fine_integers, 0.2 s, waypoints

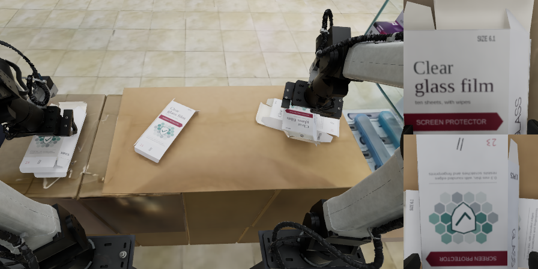R 339 -300 70, 37 -12 -92, -30 -95 0, 94. L 298 367 45, 35 0 -94, 0 -100 0, 93. Camera -82 4 550, 58 -3 -82, -4 -100 2
33856,-29972,7049,29845,-4656,5986,9364,29827,36673,4544,30898,16,5549,9266

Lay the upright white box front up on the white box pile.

33753,-29933,6173,29988,-4680,5590,9396,29902,36719,6000,30900,18,5621,9395
